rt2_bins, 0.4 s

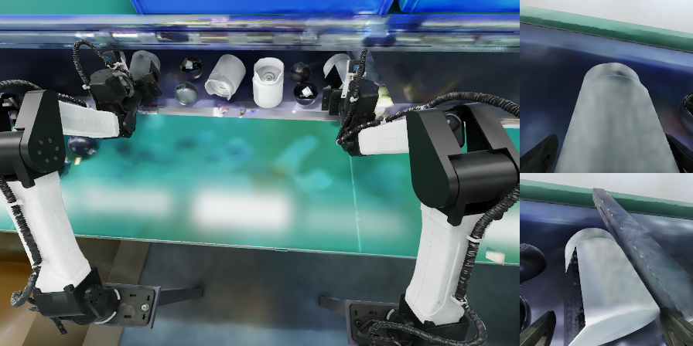R 591 -240 63, 95 -8 -30, -4 -99 13, 94. L 617 389 58, 95 13 -28, 16 -98 11, 94. Camera 62 -37 601, 42 5 -91, 6 -100 -3

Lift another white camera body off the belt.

0 129 127 128 128 128 128 11 128 129 128 128 129 128 12
